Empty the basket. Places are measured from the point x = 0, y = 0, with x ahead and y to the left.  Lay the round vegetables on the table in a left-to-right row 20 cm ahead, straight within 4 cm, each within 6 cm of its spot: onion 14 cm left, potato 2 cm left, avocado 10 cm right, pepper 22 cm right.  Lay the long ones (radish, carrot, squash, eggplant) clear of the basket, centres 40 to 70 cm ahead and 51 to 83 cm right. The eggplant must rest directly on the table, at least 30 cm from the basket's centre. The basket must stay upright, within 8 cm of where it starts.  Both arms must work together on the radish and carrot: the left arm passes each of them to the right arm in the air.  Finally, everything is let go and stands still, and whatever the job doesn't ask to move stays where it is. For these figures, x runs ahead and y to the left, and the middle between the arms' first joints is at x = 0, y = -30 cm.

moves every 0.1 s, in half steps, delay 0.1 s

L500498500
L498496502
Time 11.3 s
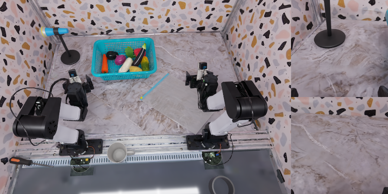C562 R569690392491528596599493511090 L412687380466523591594508533090

L495486505496500497500
L490476508493500493500
L489456514488500487500
L491448516483502484500
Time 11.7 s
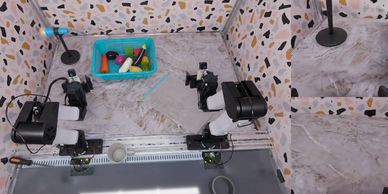C562 R569690392491528596599493511090 L411685379465525590594508534090

L505456513469510481495
L517472508455514479495
L538488506443522478494
L554496505435526479500
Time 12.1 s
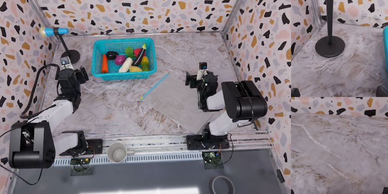C562 R569690392492528596599493511090 L411670384471537588595503531085

L577508512426536483493
L596518518419542488495
L618534520413552495493
L626540513410556500495
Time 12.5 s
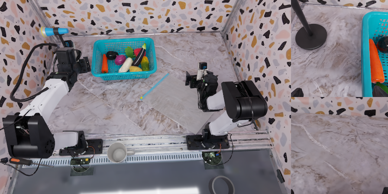C562 R569690392492528596599493511090 L423666392488564576599504512077

L626544503413562507494
L623542497416564511500
L617540487422564513494
L613536484426564513495
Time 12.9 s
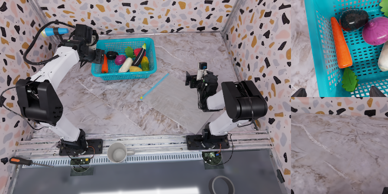C562 R569690392492528596599493511090 L441670399502586551598507484071

L598532479436558512495
L587530475443552509500
L564526466452542506500
L551520468460534504500
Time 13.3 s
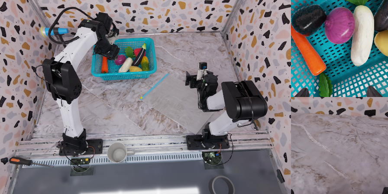C562 R569690392492528596599493511090 L458673404508596527590505456066

L533516466469524502500
L523512468473516501500
L513510468480510500500
L508508473484508499500
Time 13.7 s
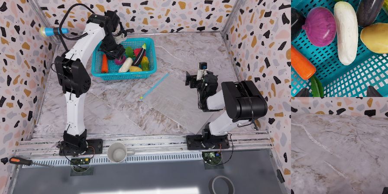C562 R569690392492528596599493511090 L463674403509598516584501446066

L505508475486506499500
L504508478488504500500
L506508481488504498500
L506506483490504498500
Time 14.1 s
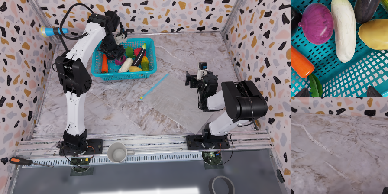C562 R569690392492528596599493511090 L463675402509599514584500445066

L507506487492504498500
L504506491494502499500
L503504495
hold
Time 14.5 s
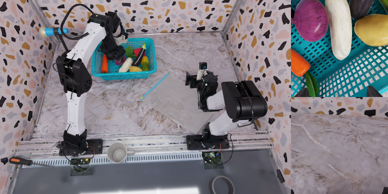C562 R569690392492528596599493511090 L464675400510599510583497444066

hold
hold
hold
L503510505498500502500
L507522507495500503500
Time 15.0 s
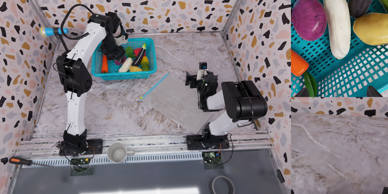C562 R569690392492528596599493511090 L464676400510599509583497444066

L512550513491500504500
L514576511486500507500
L513594509486498507500
L512602511491498506500
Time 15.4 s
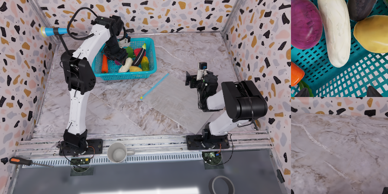C562 R569690392492528596599493511090 L466684402508600503582495443066

L506588509
L503578507
L500564508
L502552509504494501500
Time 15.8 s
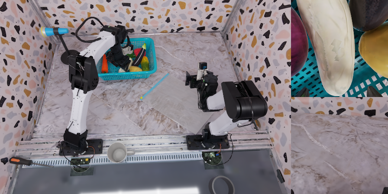C562 R569690392492528596599493511090 L467697402507600499582494443066

L502538509504496501500
L501534504
L498526502
L496522497
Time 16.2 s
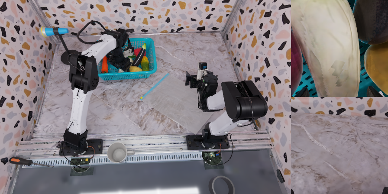C562 R569690392492528596599493511090 L468702403507600501582495443066

L495518497
L493516493
L493516493497496504493
L494518491497496504493
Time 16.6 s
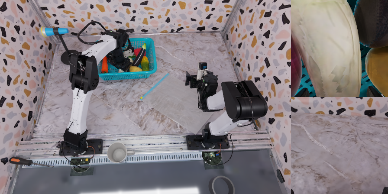C562 R569690392492528596599493511090 L468703403507600502582495443064

L493512494498496502486
L494506499500496502486
L498500502502498502486
L498500502502498502486
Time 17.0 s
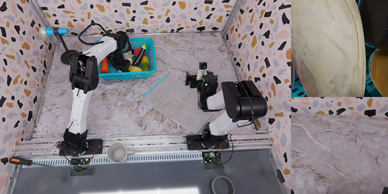C562 R569690392492528596599493511090 L468705402507600501583495444046

R493492505499494504500 L498490502502500502486
R486484507500490510500 L498478502500500500486
R464462517498474522500 L500450502500500500486
R447434530497462534500 L502422502502500500486
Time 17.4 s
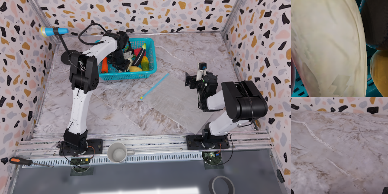C562 R567691392487531594599496515090 L468704402506600500583495444036

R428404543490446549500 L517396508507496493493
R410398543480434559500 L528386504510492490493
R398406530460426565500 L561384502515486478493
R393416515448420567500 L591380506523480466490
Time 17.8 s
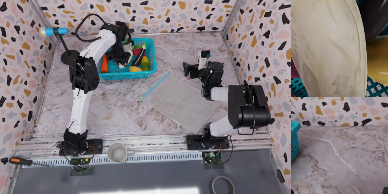C562 R558673402458525587590519538090 L472689406510599508585496447036

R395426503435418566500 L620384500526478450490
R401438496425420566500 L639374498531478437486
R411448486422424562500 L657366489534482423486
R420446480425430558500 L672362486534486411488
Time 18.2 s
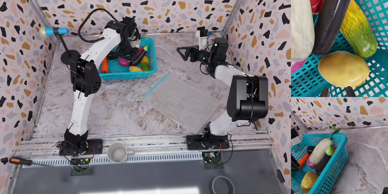C562 R547660408427526563566550556090 L487681403524596516588486454017

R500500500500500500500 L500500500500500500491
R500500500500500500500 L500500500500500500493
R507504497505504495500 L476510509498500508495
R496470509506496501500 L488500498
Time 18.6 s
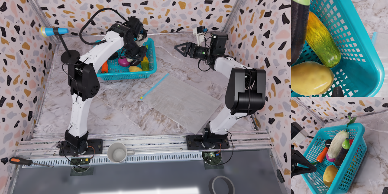C562 R543660408418527551555565553090 L497677401535592520587477456000

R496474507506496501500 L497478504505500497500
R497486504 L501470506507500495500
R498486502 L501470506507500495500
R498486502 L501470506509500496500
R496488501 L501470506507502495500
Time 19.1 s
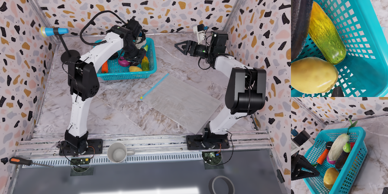C562 R543658409418526552555564555090 L495680400533593518587477457000

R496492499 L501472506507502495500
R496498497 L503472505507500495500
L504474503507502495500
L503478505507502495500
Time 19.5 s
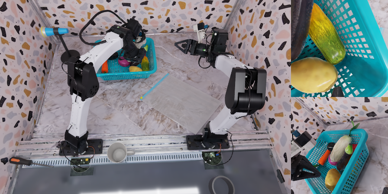C562 R543657409418525551554563556090 L495678400534592519587477457000

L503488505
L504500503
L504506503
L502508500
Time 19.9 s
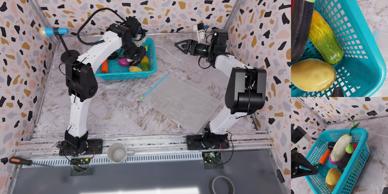C562 R543657409417525551553564556090 L496675401536591522587477456000

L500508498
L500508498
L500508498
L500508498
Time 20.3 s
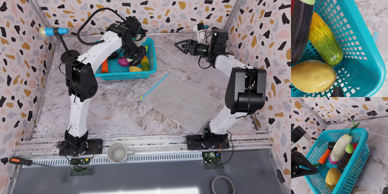C562 R543657409417525551553564556090 L496675401536591522586477455000

L489506504496500501514
L479504512496498501506
L454496527494498499521
L432492543495498497516
L408492559495498495540
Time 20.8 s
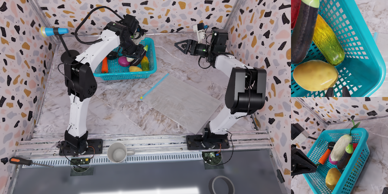C562 R543657409417525551553564556090 L493672403538590523586476455017

L395502564493500494531
L403512554493504494537
L418514542493506494522
L446518524493508496514
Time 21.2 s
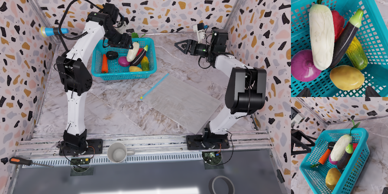C562 R543657409417525551553564556090 L476667415541587528586473458068

L469518514493508496500
L487524502491508496500
L497528495490506498500
L499530496490504500500
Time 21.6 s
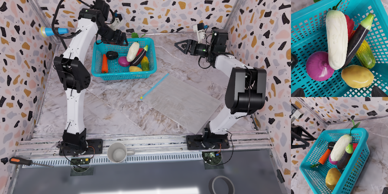C562 R543657409417525551553564556090 L470665418543586528585472455076

L498530498490502500500
L498530498490500500500
L498528500490500500500
L498526500492500500500
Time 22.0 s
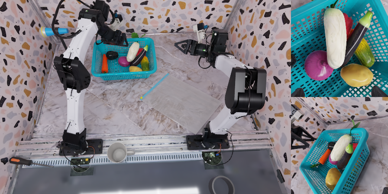C562 R543657409417525551553564556090 L470666418544586526584471454076

L498516502494500501500
L496504499
hold
L500496498
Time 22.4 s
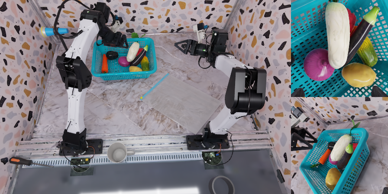C562 R543657409417525551553564556090 L470670418544587523584470455076

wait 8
L507508504
L513518509504500503500
L529544518505500503495
L537566528507500506495
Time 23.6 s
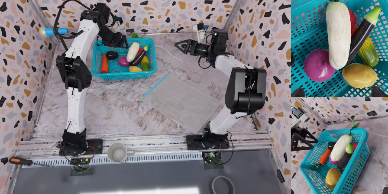C562 R543657409417525551553564556090 L470672419544587523584469455075

L549574532509500506500
L551574539511498504500
L541576539509496504500
L529580537505494505500
